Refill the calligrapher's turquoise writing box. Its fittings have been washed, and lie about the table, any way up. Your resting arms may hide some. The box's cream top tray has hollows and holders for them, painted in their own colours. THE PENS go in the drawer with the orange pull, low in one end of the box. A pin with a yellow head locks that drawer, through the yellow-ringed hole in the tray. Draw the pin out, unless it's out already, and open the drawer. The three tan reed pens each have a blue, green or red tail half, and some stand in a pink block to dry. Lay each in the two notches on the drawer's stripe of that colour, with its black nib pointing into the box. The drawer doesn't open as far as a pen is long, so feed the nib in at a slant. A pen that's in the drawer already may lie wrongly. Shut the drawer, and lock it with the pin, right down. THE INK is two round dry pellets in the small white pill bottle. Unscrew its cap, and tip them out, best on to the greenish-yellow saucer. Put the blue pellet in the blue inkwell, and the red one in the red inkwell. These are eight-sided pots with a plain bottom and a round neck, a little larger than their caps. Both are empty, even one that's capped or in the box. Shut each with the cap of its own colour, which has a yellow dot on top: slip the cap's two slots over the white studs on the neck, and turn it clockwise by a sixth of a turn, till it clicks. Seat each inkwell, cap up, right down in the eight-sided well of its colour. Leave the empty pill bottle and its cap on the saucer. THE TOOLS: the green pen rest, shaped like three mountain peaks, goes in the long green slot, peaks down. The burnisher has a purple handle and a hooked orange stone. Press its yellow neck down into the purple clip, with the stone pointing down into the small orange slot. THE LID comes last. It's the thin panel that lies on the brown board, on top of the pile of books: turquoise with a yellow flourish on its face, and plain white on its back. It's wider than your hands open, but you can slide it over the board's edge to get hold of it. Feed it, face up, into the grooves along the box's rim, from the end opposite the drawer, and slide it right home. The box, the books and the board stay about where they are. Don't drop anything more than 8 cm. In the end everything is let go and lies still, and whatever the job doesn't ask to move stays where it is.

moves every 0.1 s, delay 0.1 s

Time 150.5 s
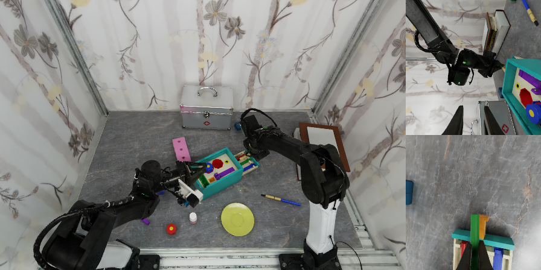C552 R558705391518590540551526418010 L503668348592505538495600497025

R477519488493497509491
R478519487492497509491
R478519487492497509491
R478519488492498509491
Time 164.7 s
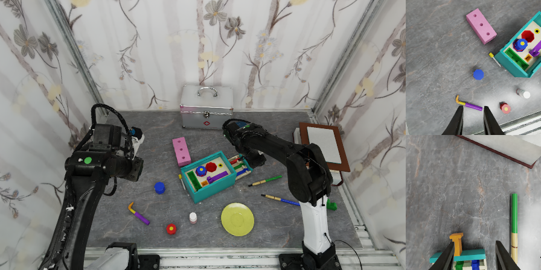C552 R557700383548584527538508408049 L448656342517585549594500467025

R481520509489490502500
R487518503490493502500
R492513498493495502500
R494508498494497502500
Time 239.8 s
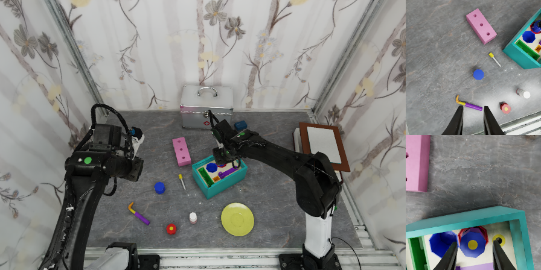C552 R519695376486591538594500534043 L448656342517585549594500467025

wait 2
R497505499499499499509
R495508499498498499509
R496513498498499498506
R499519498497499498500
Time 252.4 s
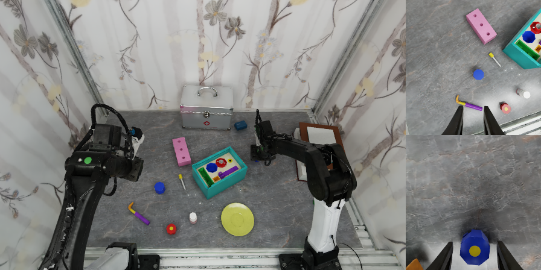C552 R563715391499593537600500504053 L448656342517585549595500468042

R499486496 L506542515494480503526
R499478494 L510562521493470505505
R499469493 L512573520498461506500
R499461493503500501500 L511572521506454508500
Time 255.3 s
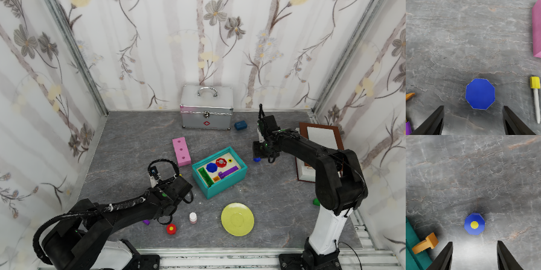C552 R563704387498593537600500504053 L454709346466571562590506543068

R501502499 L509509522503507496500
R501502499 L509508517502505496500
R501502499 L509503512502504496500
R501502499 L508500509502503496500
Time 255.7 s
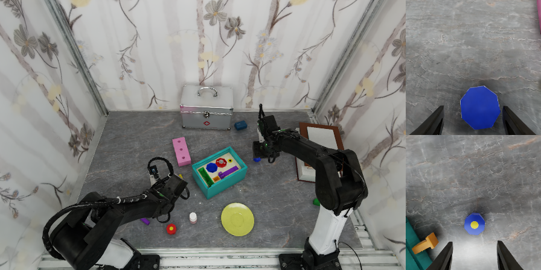C552 R563704387498593537600500504053 L454712349468571563592506540068

R501502499 L507499507502502496500
L506499505501502496500
L505499504501502496500
L505500504501502496500
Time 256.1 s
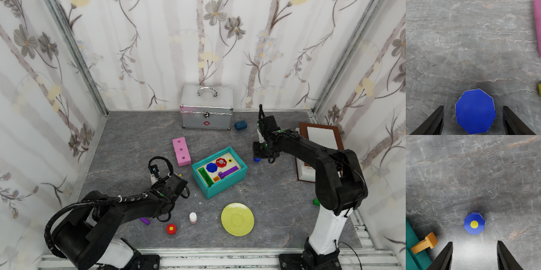C552 R563704387498593537600500504053 L455712350470571564592504539068

L504499504501501497500
L503498503
L502498502
L501498502
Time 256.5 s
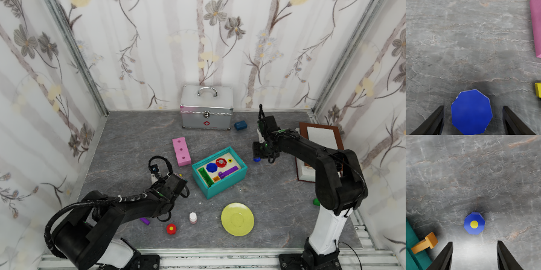C552 R563704387498593537600500504053 L456712351472572564593502538068

L501498501
L500498501
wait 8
L500499501500500500460
L500499501500500500460
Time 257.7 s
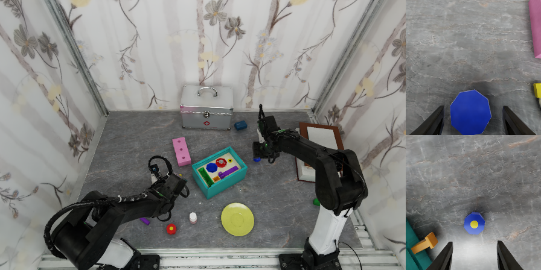C552 R563704387498593537600500504053 L456712351472571564593502538050

L500499501500500500460
L500499500500500500460
L501499500500500500460
L501500500500500500460
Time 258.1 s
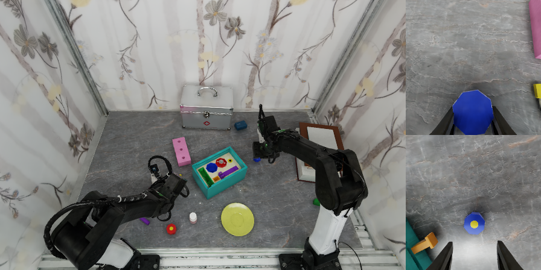C552 R563704387498593537600500504053 L455712351472571564593502538041

hold
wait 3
R494496498501501504495 L500497500
R489491496501502509495 L500494501
R474474489502504521500 L502485502502499498490
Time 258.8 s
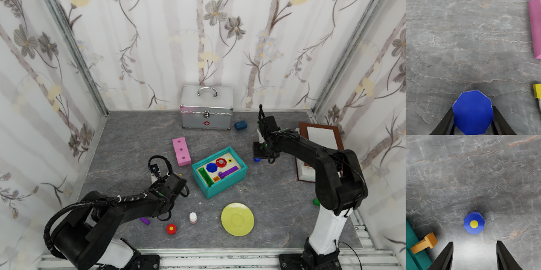C552 R563705386498593536600501503049 L456712351472571564593502538041

R459456485503506532500 L504477502503499497490
R446433476503507543500 L513471505509497489490
R436418469502506550500 L519470507514494482490
R435416458498503553500 L531471509520492471490
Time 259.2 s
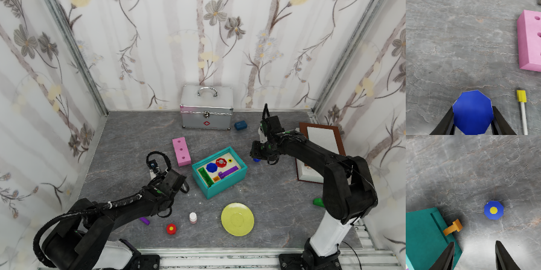C552 R553693380473588538595531495049 L458703353476568570591491540041

R437419451493500553500 L539471512524491462490
R438426451489495552500 L545466513527490453490
R438431453486491551500 L545465510528490448490
R430446465484483551500 L544460505526492443490
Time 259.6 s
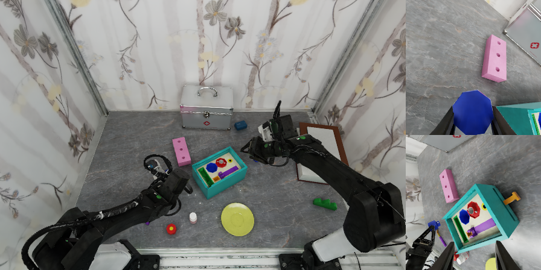C552 R537673367435569533570571490049 L470694356494555583576449539041

R423457475484476550500 L543455503525493441490
R425472482485470546500 L539449499523495438490
R431483484486467542500 L537446495521497436490
R451485483491471533500 L529449492517499441490
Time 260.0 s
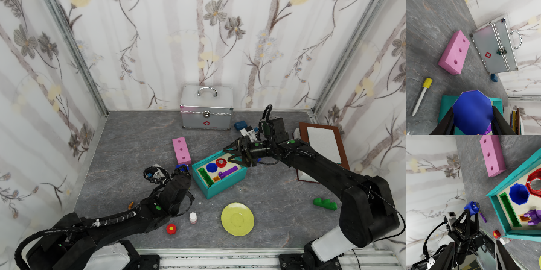C552 R516670362408540505538591483049 L483683355514533593535410527041

R467480483497476526500 L523451490515500446490
R482473486502483519500 L515460491511500458490
R490473489505488513500 L509470492508501467490
R495479491504492509500 L504481495505500479490
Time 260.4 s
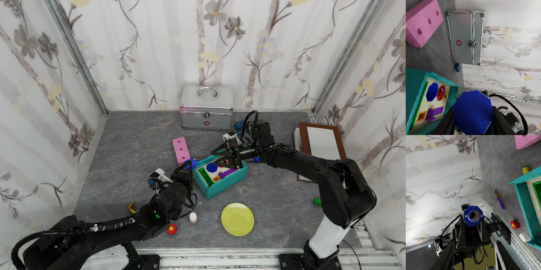C552 R509669359403522489524595482049 L489672353525514596495401516041

R496485493504494506500 L501489496504500487490
R496487494503495505500 L501494497503501492490
R497489494503495504500 L501497497502501495490
R497490495503496504500 L501499497501501496490
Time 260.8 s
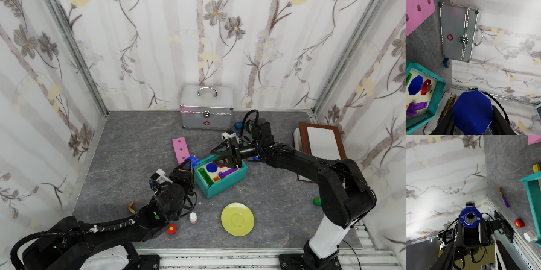C552 R508667358403519487522596483049 L489669353525510596486402514041

R498493497502497503500 L501500497501501497490
R499494499 L501500497
R500497500 L500500498
hold
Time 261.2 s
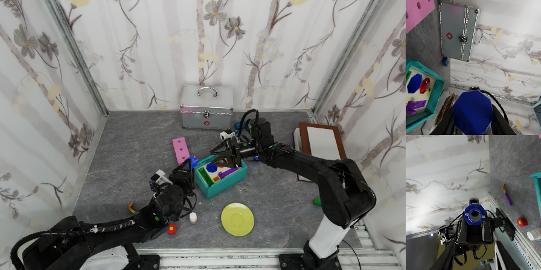C552 R508665357403517484519597485049 L489670352526509596484402513041

hold
hold
hold
hold
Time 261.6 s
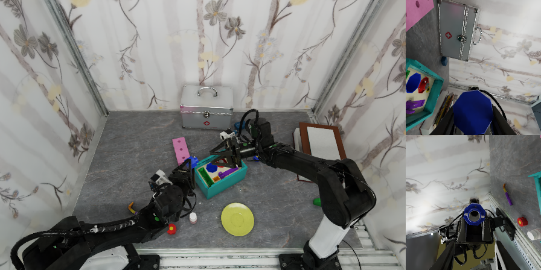C552 R508665357403517484519597485049 L489669352526508596483402513041

hold
R499499503495501498500 L501500500501502505490
R498500506490501496500 L502500500501503511490
R496501510476502491500 L503499499503506523490
R495506512463502486500 L504499499505509534490
R496510510450503480500 L505498500505509534490
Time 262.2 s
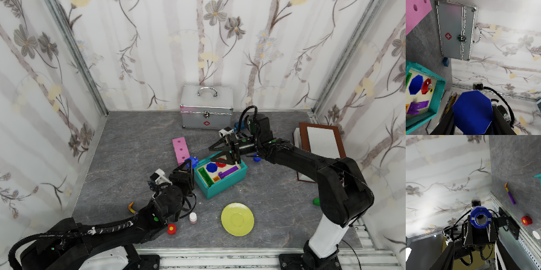C552 R506662361403519483523594474049 L490669351528509595497401511041

R499512504441503477500 L505497501505509530490
R504513496436504475500 L504498502503506520490
R507513489433505474500 L503498503502504513490
R510515483434505474500 L503497503501502508490
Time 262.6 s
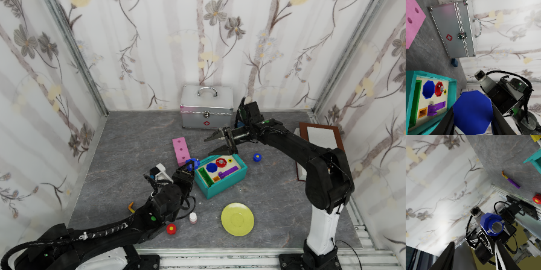C552 R504662365408527473538560429049 L491670351533513593520402507041

R511515481435505474500 L502496504501501505490
R511514481446504478500 L501494504501500503490
R510511482456504482500 L501494504
R509508483469503488500 L501495503
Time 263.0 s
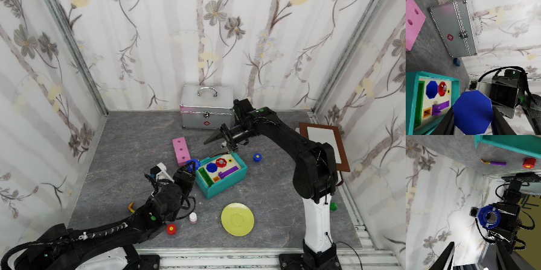C552 R505664363412531464542518411049 L491668351533513593522403506041

R508505488479502492500 L500498502
R506504492486501496500
R504504495489501497500
R503504496491500498500
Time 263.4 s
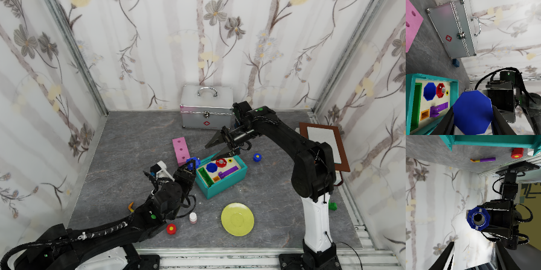C552 R505664361412531463542510410049 L491668352533514593524403506041

R503504496491500498500
R503504497493500498500
R503503497495500499500
R502501499
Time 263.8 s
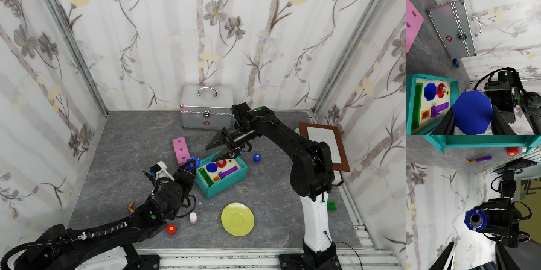C552 R506666360413530461542502409049 L491668352533514593524403506041

hold
hold
hold
hold
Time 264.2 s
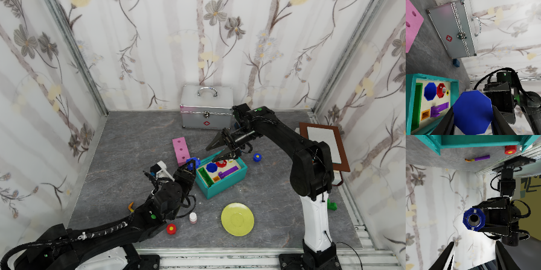C552 R506666360413529460542501409049 L491668352533514593524403506041

hold
hold
R486506495497499499500
R473512491493498497500
